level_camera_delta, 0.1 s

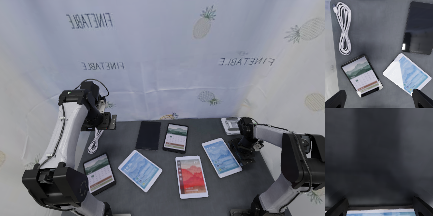R 375 798 360, 0 100 -1, 27 -1 -96, 90. L -280 562 397, -1 97 23, 100 0 4, 92. Camera 812, -2 74 67, 100 3 0

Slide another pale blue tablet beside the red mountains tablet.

R488500492500508500501 L500500500
